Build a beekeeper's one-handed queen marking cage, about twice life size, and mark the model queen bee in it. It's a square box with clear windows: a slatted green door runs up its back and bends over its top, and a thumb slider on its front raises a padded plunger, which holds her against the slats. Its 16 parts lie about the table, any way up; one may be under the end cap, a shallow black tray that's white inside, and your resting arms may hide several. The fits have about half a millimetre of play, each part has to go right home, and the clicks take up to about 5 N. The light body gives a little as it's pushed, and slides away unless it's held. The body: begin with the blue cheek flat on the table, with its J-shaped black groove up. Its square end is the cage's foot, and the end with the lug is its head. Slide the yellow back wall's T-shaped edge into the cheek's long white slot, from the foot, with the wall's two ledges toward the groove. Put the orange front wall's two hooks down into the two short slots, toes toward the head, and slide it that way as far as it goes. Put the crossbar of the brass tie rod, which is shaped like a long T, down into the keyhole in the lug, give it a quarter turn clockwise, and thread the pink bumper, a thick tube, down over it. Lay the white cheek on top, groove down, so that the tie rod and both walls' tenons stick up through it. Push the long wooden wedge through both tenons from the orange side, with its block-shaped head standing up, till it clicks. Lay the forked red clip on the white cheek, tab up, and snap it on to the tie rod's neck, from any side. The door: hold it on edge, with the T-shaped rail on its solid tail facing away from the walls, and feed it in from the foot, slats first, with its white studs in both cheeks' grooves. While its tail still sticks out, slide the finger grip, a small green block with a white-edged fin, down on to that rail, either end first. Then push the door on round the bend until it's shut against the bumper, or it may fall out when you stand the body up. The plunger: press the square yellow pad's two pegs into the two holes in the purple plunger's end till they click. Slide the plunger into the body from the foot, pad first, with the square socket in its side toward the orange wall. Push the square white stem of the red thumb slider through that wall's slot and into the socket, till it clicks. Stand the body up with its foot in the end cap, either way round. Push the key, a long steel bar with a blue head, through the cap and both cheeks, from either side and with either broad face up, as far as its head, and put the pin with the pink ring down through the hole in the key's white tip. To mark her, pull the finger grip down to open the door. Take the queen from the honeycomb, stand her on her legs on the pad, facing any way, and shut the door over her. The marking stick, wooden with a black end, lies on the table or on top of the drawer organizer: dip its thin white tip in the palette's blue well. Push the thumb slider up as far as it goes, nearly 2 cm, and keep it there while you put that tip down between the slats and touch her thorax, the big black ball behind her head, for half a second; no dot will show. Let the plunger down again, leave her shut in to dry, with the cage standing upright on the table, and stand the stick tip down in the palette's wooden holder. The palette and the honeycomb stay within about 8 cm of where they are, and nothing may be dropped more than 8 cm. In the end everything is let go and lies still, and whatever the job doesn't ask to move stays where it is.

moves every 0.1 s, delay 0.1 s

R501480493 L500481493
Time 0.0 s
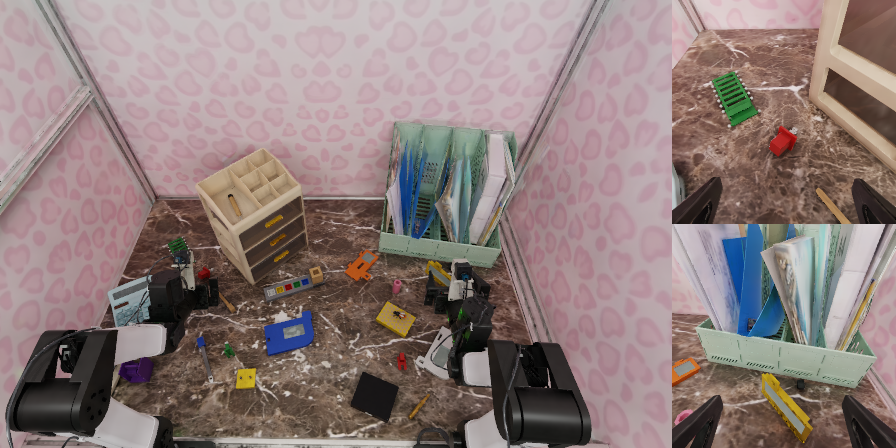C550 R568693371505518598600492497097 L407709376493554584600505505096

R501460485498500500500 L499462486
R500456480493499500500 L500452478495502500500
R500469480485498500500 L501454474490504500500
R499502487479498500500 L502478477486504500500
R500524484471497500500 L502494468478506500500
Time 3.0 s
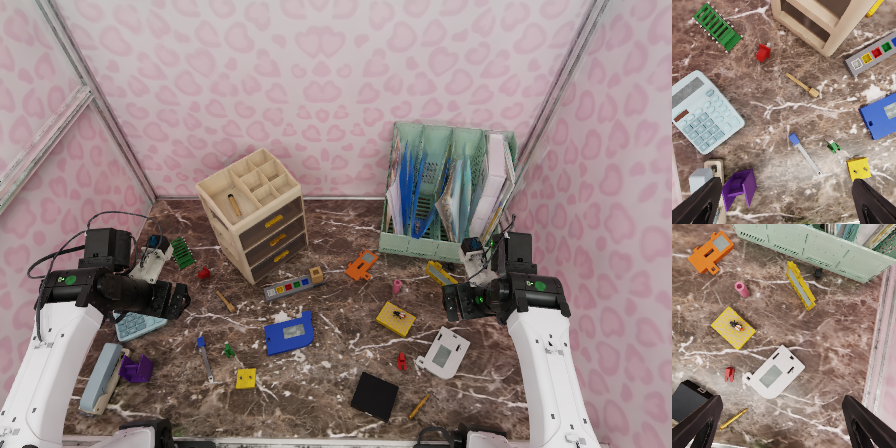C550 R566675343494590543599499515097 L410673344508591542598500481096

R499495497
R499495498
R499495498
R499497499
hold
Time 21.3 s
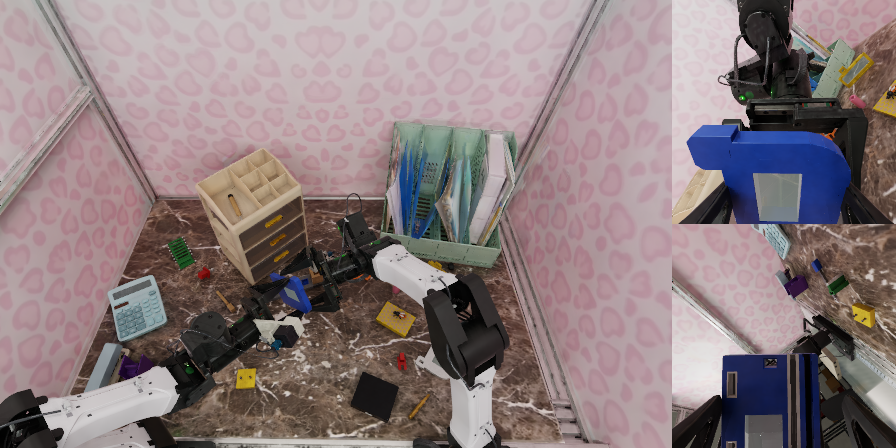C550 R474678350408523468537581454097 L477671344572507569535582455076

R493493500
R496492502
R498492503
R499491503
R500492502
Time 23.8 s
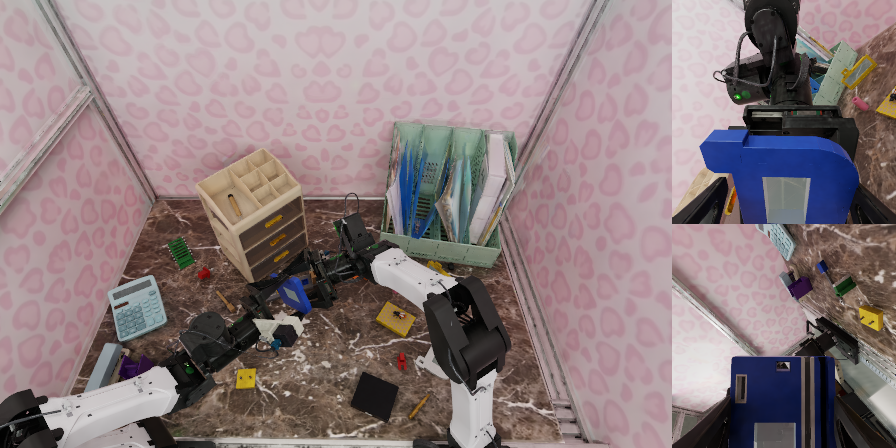C550 R471677350408523469536582455076 L477670345572505569536582456088

R500498500 L500504500
R500498500 L500504500
R500498500 L495504494
R500498500 L491503490
R500498500 L488503487
R500498500 L490504490
L491506492
L492511493497499503500
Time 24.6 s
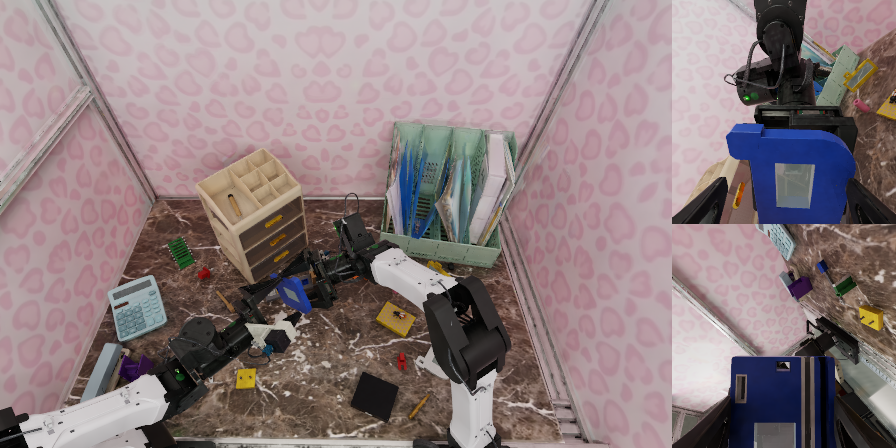C550 R471677350408523469535582455076 L474667342573503569537582457088

L491511492497499503500
L491509492498499503500
L491509493498499503500
L491511493497499503500
L493512495497499503500
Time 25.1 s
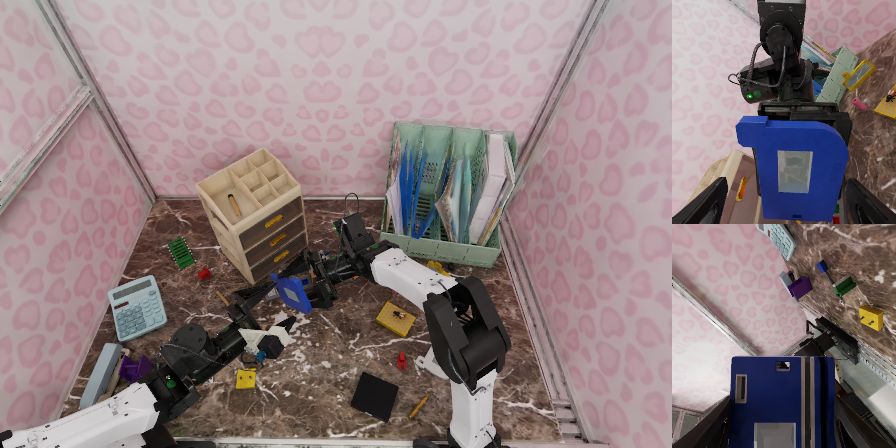C550 R471677350408523469535582455076 L472667339573502569538582457088

L495512497497499503500
R500498500 L497512499497499503500
R500498501 L498511499497500503500
L498510500497499503500
R499498500 L498508500498499502500
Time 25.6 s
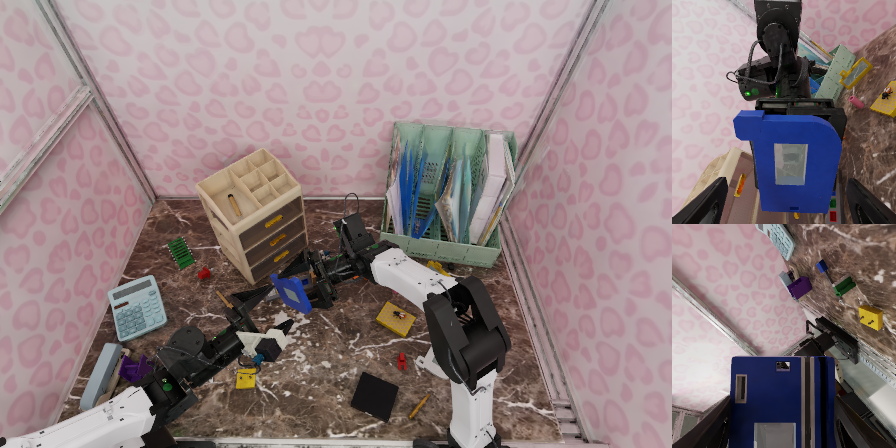C550 R471677350408523469536582455076 L471668338573504569537582456088

L498504500
L498502500
hold
hold
hold
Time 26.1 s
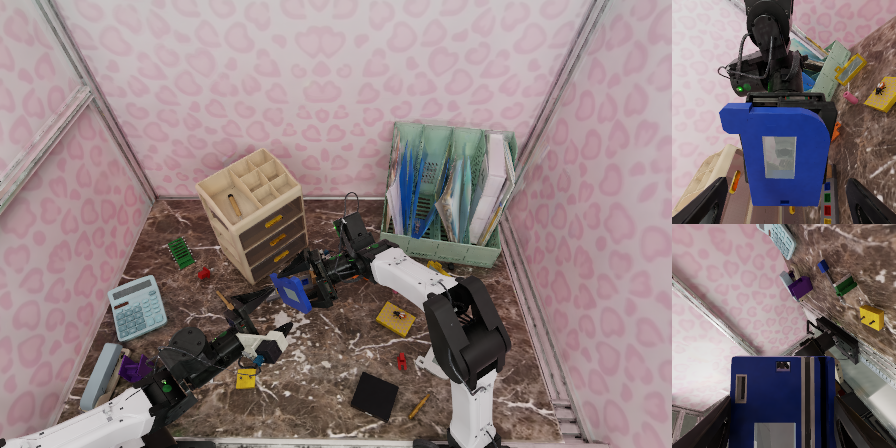C550 R471676350408523469535582455076 L471670338573506569535582455088

R502507496506497498490 L496502501494496500500
R504513492513495495490 L491504501487492499500
R506520488519493493490 L488506502482489499500
R507528485521492490490 L487504503479487498500
R507533483522491488490 L486507504477486498500
R508533483523490487490 L484511503476485499500
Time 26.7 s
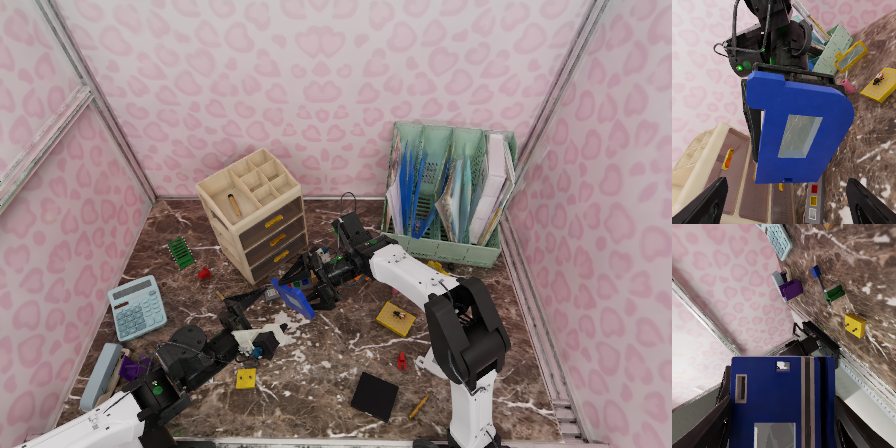C550 R473679347411531467541587473076 L467672338565517574541574447088

R509532484525490487490 L483513503475484499500
R510531485525490488490 L482512503475484499500
R511529485525491488490 L482511502476484499500
R512528483525491488490 L483512502476484499500
R513528482525491487490 L482514501475484500500
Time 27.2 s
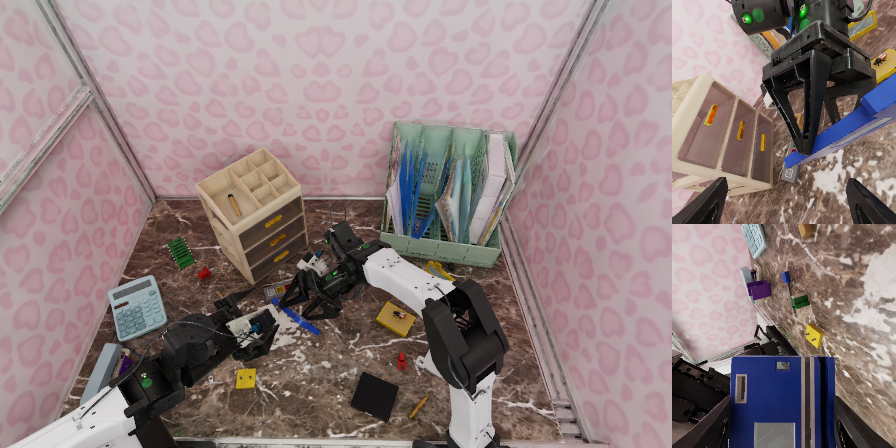C550 R474687342419550469552585503076 L461675339552538577552557436088

R513528484526491487490 L481513501475484500500
R512529486526491488490 L481511500476484499500
R512529488526491488490 L482511499476484499500
R512529490527491488490 L482511499476485499500
R512528491527491488490 L483511498476485499500
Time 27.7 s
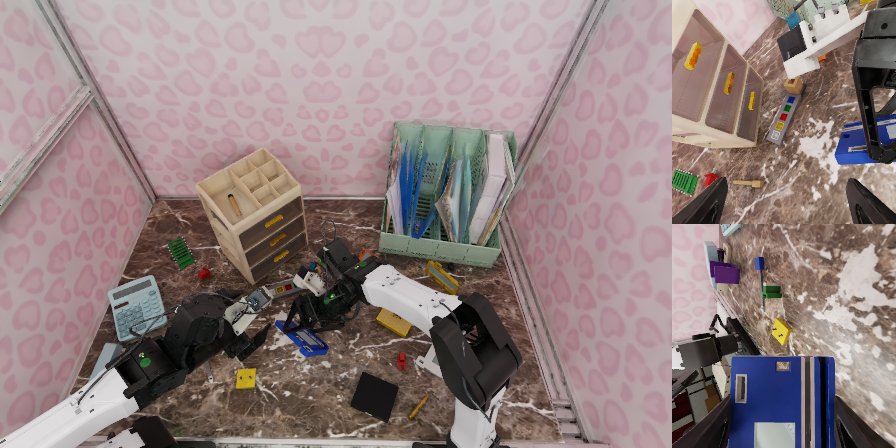C550 R476695335430567476559573533076 L454679341536561571565538434088

R512527492527492489490 L484510497476485498500
R512526494528492489490 L486510495476486498500
R512526495528492489490 L486509495476487498500
R512525496528492489490 L486509494476487498500
R512525496528493489490 L486509493476487497500
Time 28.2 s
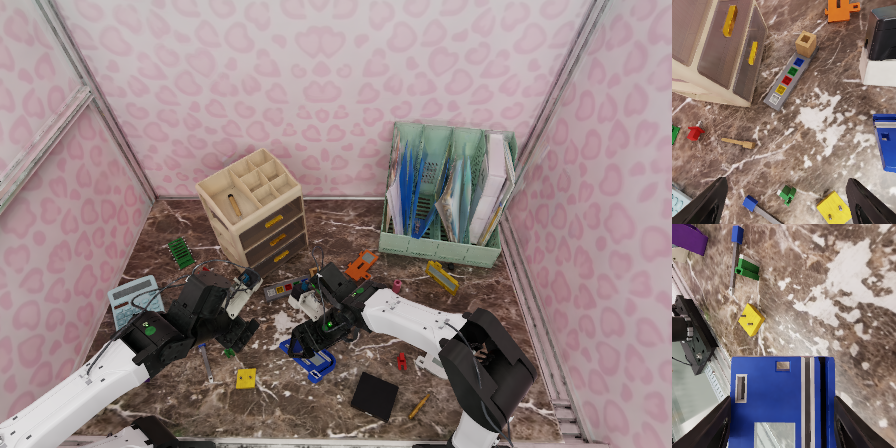C550 R479704328440580489560553560076 L447683342523579557579520441088

R512524497528493489490 L487509493476487497500
R511523498529493490490 L487509492475487497500
R511522499529493490490 L488509492475487498500
R511522500530494490490 L493506492482492498500
R511520501528494491490 L498503491489496498500
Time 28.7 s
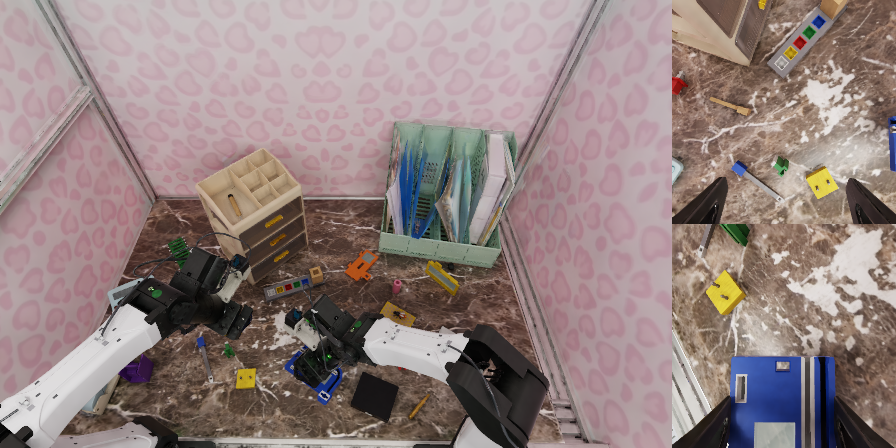C550 R481712322450586506555526579076 L441686343515592537589504454088

R509514506523497493490 L501500491494499498500
R507511510517500496490 L502497495496500499500
R505510512513502498490 L502497497
R506511509510502498490 L502496498
R506513506508501497490 L502498499
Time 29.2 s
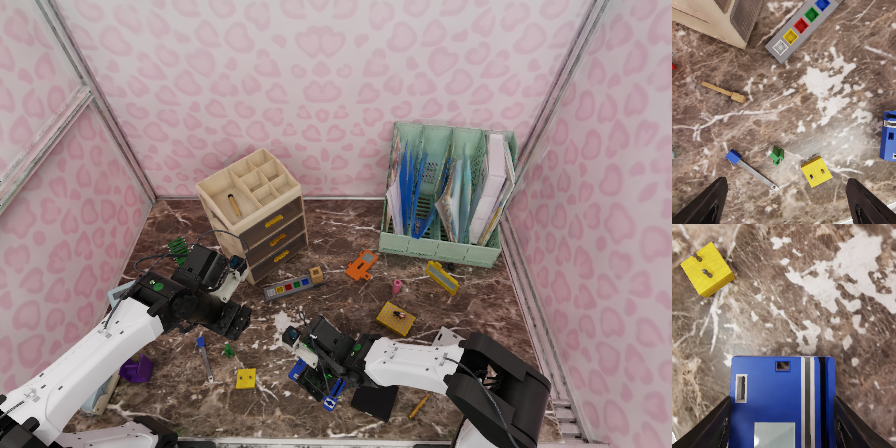C550 R483717321454587519550508586076 L441687341515594532590501456088

R506515504507501496490 L501500499
R507517504506501496490
R508520503505502495490
R509519503504502495490
R508516503504502495490
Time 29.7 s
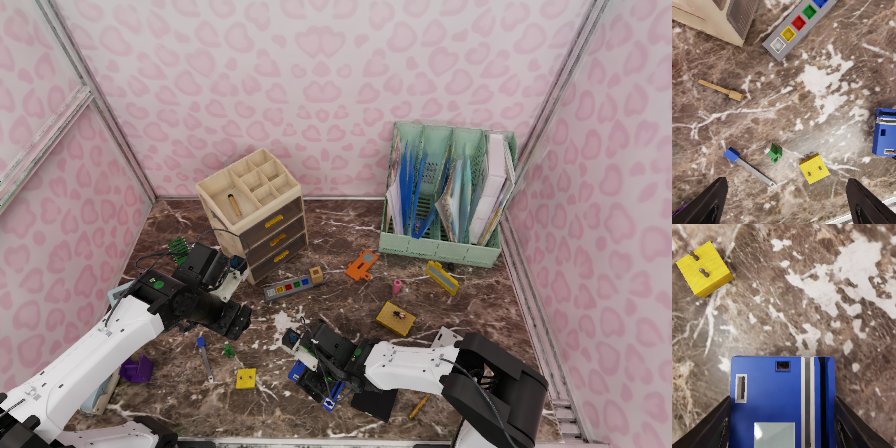C550 R482719321453585521549505587076 L441687340515594530590500456088

R508512503504502496490
R508512502504502496490
R509512502503502495490
R510512502503502495490
R508510502502502496490
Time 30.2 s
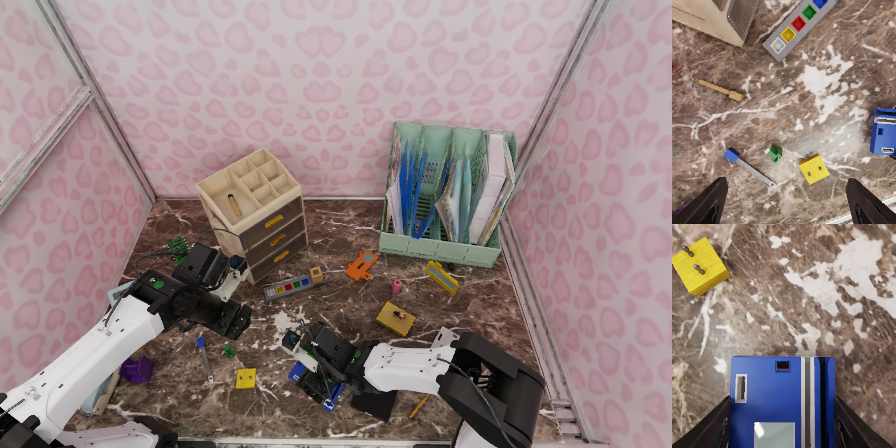C550 R482720322453585523550504587076 L441687340515594530590500456088

R506507501502501497490
R502503501
hold
hold
hold
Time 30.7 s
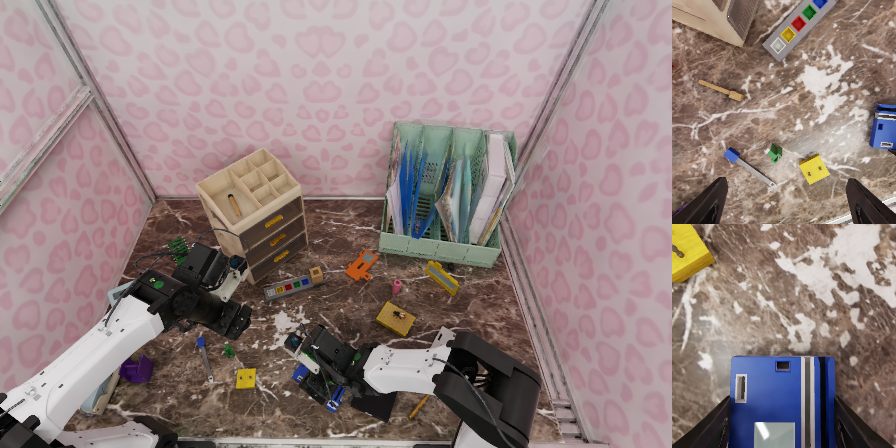C550 R484722322456586526551500586076 L441687340515594530590500456088

hold
R500504499
R500506499
R501509499
R501507499
R500505500
R498504500
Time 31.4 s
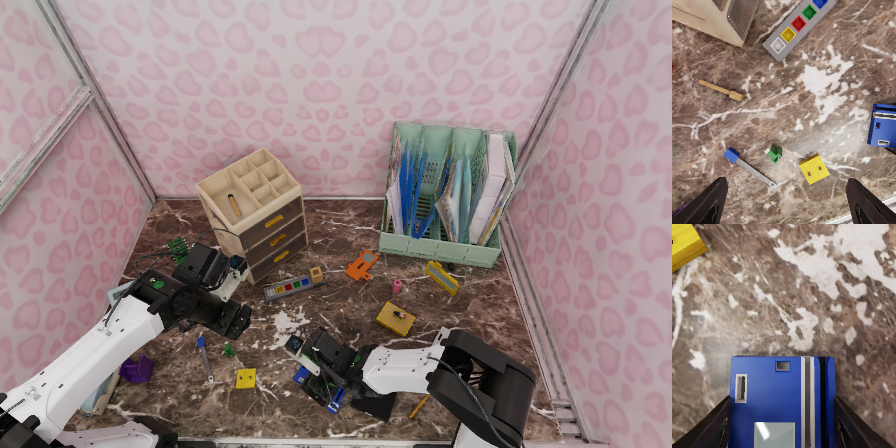C550 R485725322457587525551500586076 L441687340515594530590500456088

R499503500
R499503500
R500503500
R500503500
R500503500
R500503500
R500503499
R500503500
R500503500499500500514
R500503500499500500513
